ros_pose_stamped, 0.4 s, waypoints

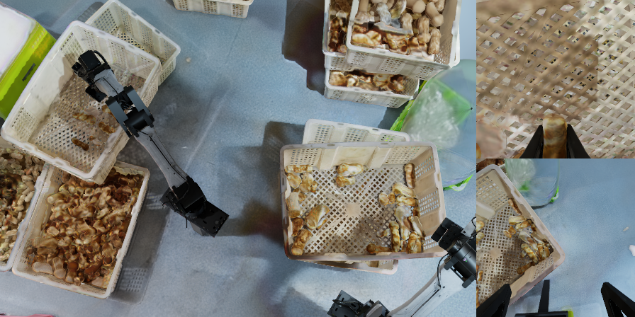R 279 -362 679, 46 -2 -89, -3 -100 1, 94. L 181 854 248, 0 30 -95, 100 -3 -1, 23. Camera -241 -17 2209, 24 16 -96, 56 -83 0
right_pose: {position: {x: 0.2786, y: -0.3620, z: 0.6794}, orientation: {x: 0.971, y: -0.014, z: 0.237, w: 0.007}}
right_gripper: {position: 0.0944}
left_pose: {position: {x: 0.1806, y: 0.8541, z: 0.2477}, orientation: {x: -0.709, y: -0.688, z: -0.108, w: 0.109}}
left_gripper: {position: 0.0232}

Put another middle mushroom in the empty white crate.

right_pose: {position: {x: 0.2786, y: -0.3618, z: 0.6794}, orientation: {x: 0.971, y: -0.014, z: 0.237, w: 0.007}}
right_gripper: {position: 0.0946}
left_pose: {position: {x: 0.1795, y: 0.8663, z: 0.2346}, orientation: {x: -0.699, y: -0.695, z: -0.121, w: 0.121}}
left_gripper: {position: 0.0206}
